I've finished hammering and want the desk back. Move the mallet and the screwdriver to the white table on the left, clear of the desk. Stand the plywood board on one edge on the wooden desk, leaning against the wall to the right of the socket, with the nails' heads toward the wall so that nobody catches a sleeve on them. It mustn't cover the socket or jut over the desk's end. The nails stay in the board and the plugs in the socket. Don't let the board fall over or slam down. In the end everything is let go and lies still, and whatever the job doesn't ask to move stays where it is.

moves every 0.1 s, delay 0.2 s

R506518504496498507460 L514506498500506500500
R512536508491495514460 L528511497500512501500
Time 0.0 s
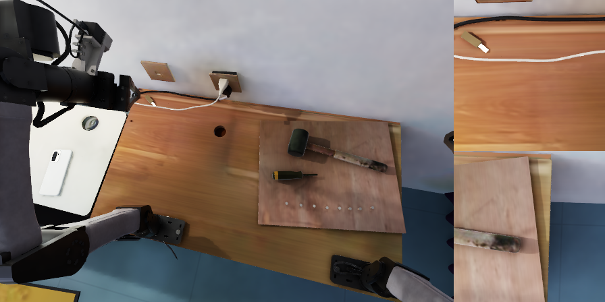C571 R594609285507587549598504478092 L425606323513587547597499476092

R518561510488493526478 L550520494500521501500
R517575511489489536500 L562521492501527502500
R511578507496490544500 L569521491503530501500
R507573505504491549500 L570520493504531501500
R500564502513497552500 L571521495505531501500
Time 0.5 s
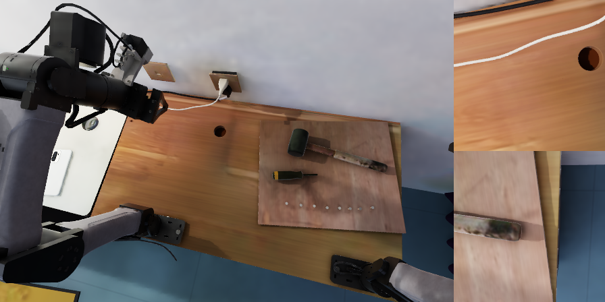C571 R605633287478592532592531475050 L446616320524590536586497449092

R498555501519503553500 L572523497504532501500
R496544500524511551500 L574528498503533501500
R497536501526518549500 L575530498502533501500
R499529501527526546500 L576530497502534501500
R503525502526532543500 L579528495501535499500
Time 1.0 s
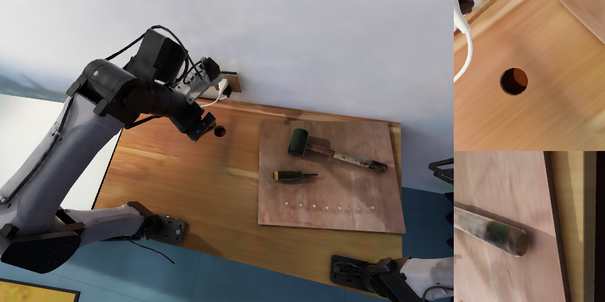C571 R611661283432557546552582476050 L475627316534591524557501418092

R506521501522537539500 L580525495501536498492
R510519500519540536500 L583519496501537496492
R509506502513530525500 L583519496501537496486
R509494505507520516500 L582521495500537496490
R507483507504511509500 L578524493499537497482
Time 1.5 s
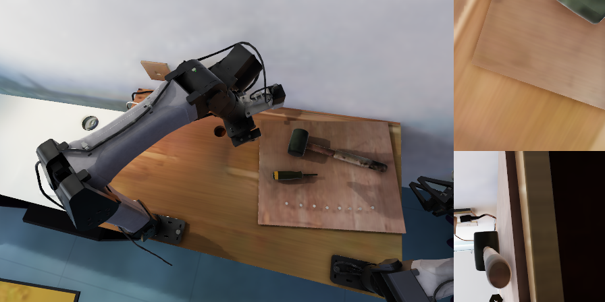C571 R613679279441511580503599488050 L506642314537593506517500401080

R505482506501507509500 L575525492498537498487
R502483503500505510500 L560523489497533500485
R501484502499504510500 L546521485496529502491
R499486501498503510500 L520514482495520504495
R499489501498502509500 L504508483494512504500
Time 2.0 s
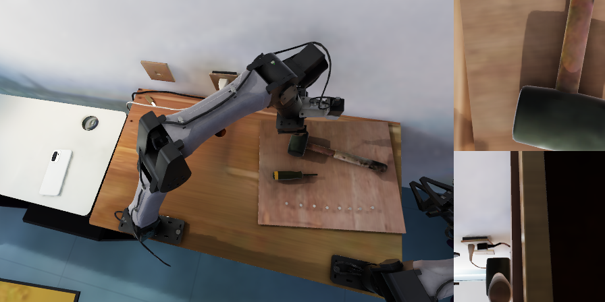C571 R616677280448507585501600493050 L538652315540591494477504403055

R498491500498501508500 L492505483493507504500
R497493499498500506500 L494502486494505503500
R497496499498499504500 L496502488495504502500
R497497499498499503500 L497502489495503502500
R498498499 L498502491496503501500
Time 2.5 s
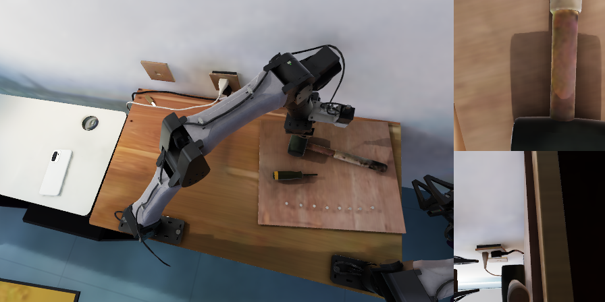C571 R616675281450504587495600492050 L540653313537592490468502405055

R499498499 L499503493497502501500
L499504496
L500504498
L501503499
hold
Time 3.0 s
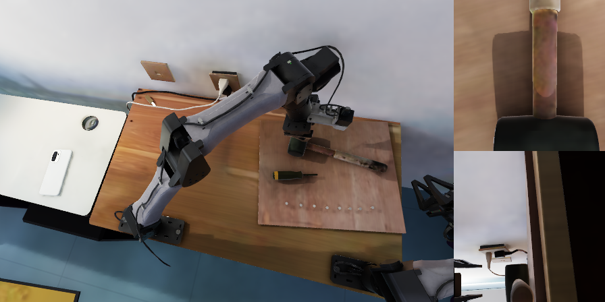C571 R616675281450504587493599491050 L539654311536592485466498406055

hold
L501498501
L500498501
hold
hold
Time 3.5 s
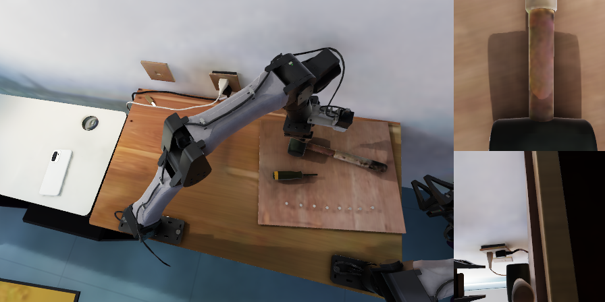C571 R616674281450504586493599491050 L539654311536592485466498406055

hold
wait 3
L508514496
L517529491
L525545485
L531553484
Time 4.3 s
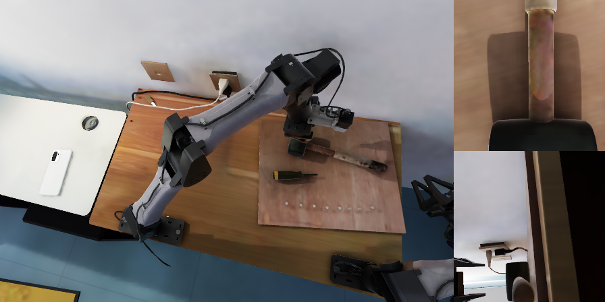C571 R616674281449505586493599491050 L540657309535592484465497406055

L527551491
L521545499501497500500
L515535505502496499500
L513529507502496499500
L508521507502496500460
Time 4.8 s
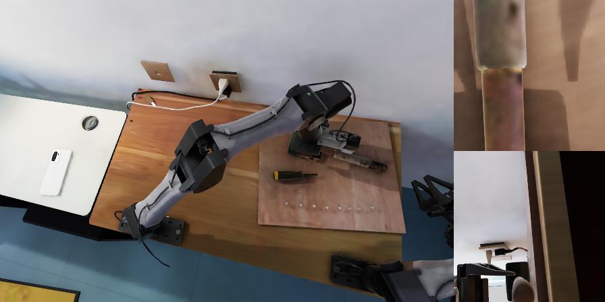C571 R616674281449505586493599491050 L549672302535592482462496408055

L505517505502496500460
L503512504502497501464
L500512500500498502480
L500512500500498502480
L500512500500498502480
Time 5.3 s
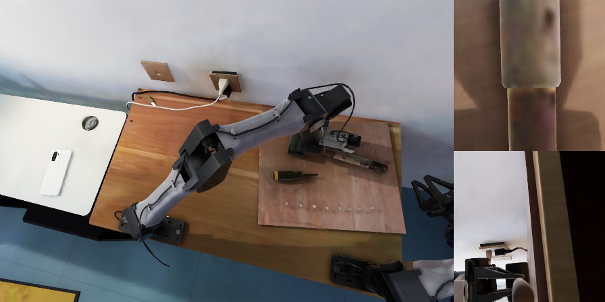C571 R616674281449505586494599491050 L551675304537592484464498407020

L498495500
L497479500
L486462497
L476446494
L468438492
L461428490
L472432495502500496490
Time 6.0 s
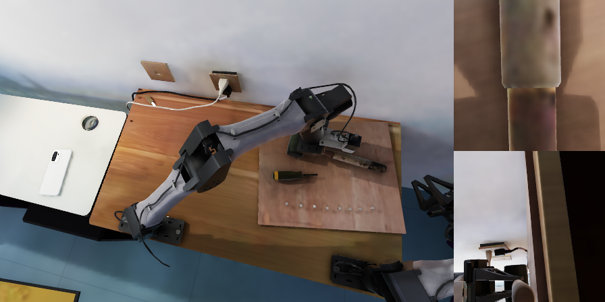C571 R616674281449505586494599491050 L547673302533593483465495406020

L487440500504500493490
L495453502504501492490
L496462503503501494490
L496463503503500494490
L498461504504500493490
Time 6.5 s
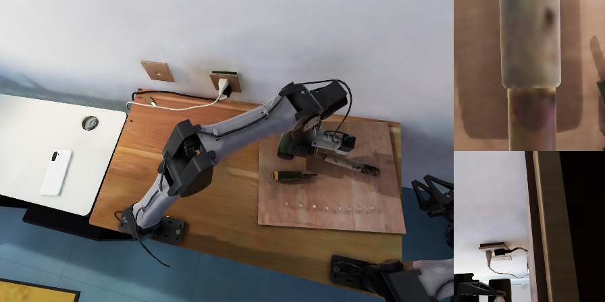C571 R616674281449505586494599491050 L541666299530594482466493406020

L500461504504500492490
L500464504503500493490
L499475504502500495490
L500488502
L502498501
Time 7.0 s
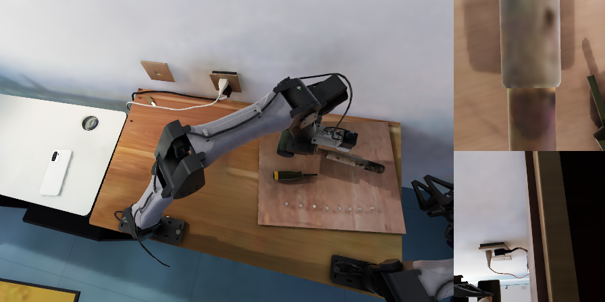C571 R616674281449505586494599491050 L540656300535593485466497406020

L503501499
L504501500
L504501500
L504501500
L503503499
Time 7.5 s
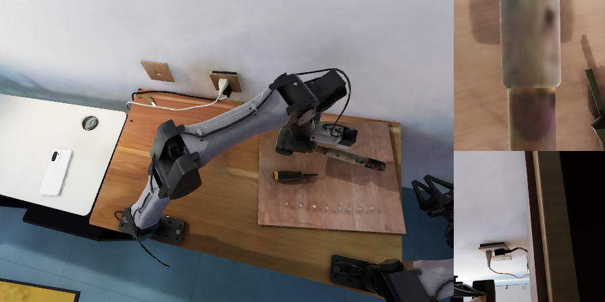C571 R616674281449505586494599491050 L540655300535592485466498406020

L502504499
L501505499
L501505498
L501505499
L485504500499498500490
L468504501500495500490
L442501503500490500490
L427486508502486497490
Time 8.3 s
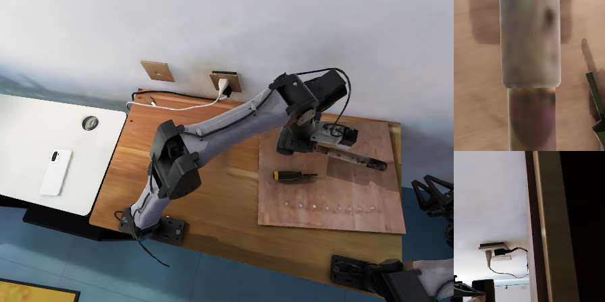C571 R616674281449505586494599491050 L533661299531593482467493406020

L424474513505483493490
L425474514506482492490
L424482512505482494490
L422492509503482497490
L419497507502483499490
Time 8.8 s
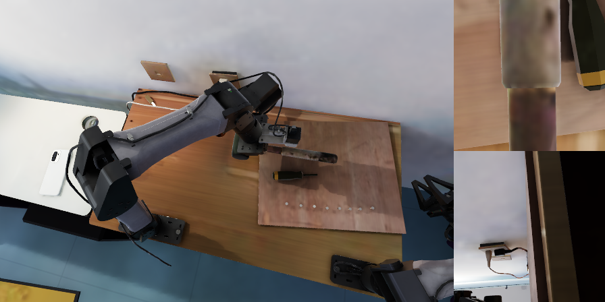C571 R616674281449505586494599491050 L503654301536593490485496401020

L418498506502484499490
L417498503502485499490
L416499499501486499490
L414502493499485501490
L414505488497485501490
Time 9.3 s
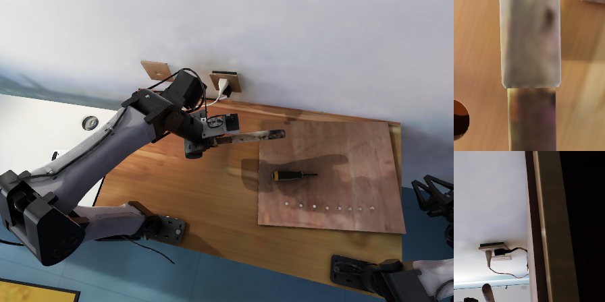C571 R616674281449505586494599491050 L468652308540592505513500401020

L415507483496483501490
L417508480495483501490
L419509477495481500490
L422510475495481499490
L425511474495479498490
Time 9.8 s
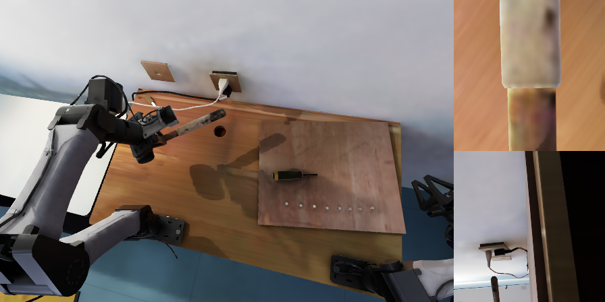C571 R616674281449505586494599491050 L429651309534592521546503411020

L429511474495478497490
L431512475495476495490
L430511479495474495490
L427507483497473495490
L426506487499472496490
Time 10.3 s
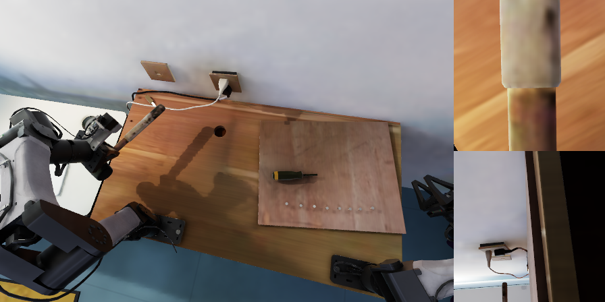C571 R616674281449505586494599491050 L393654302523592531578501437020

L428510489500472497490
L433515491500473497490
L452535495500479497490
L468554498500484497490
L486559500500491496490
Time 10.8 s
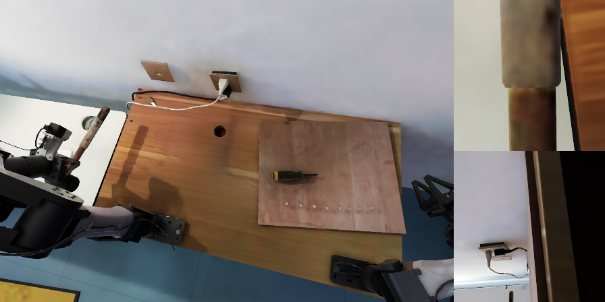C571 R616674281449505586494599491050 L361658297511592537595501469020

L497557499499494495490
L500544499500495497490
L501534499500496498490
L503524498500496497490
L505517497499496496490
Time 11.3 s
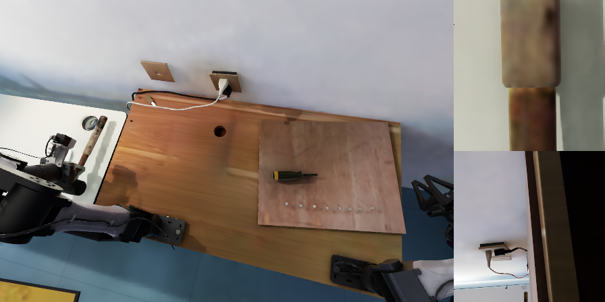C571 R616674281449505586494599491050 L357675298509592538596501474020

L508510496499496495525
L511505495498496494525
L512505494498497494521
L511506493497497494500
L511506492497497494500
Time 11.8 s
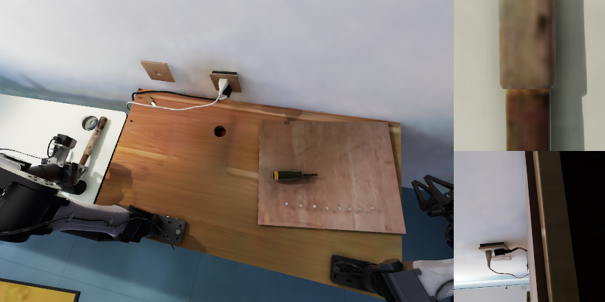C571 R616674281449505586494599491050 L355676299507591540596504474044

L511506492497497494500
L511506492497497494500
L511506492497497494500
L511506492497497494500
L511506493497497495500
L510505494497498496500
L508505495498499497500
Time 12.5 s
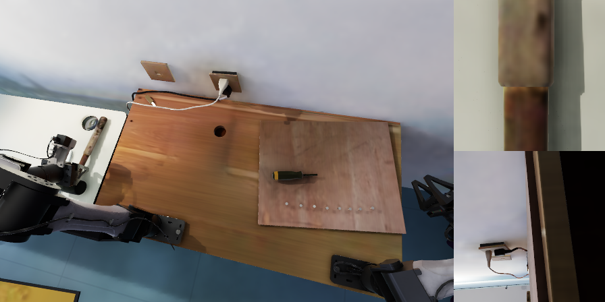C571 R616674281449505586494599491050 L356676298509591540597501476044

L505503497
L503502498
L503502498
L503502498
L503501498
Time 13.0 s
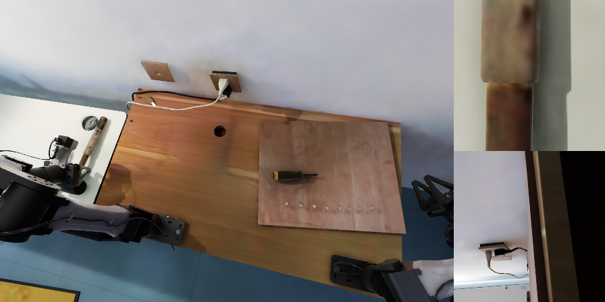C571 R616674281449505586494599491050 L357677298510592539597499477044

L503501498
L503501498
L502501498
L502501498
L502501498
L502501498
L503482498
L504463498
